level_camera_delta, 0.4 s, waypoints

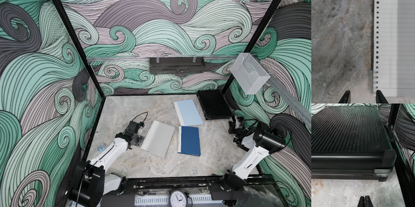R 576 849 519, -10 30 95, 99 3 10, 0. L -121 813 366, 16 90 41, 93 1 -38, 29. Camera 889, 0 76 64, 100 1 0

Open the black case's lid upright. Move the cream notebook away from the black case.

R509505514504496498501 L506514492499500500499
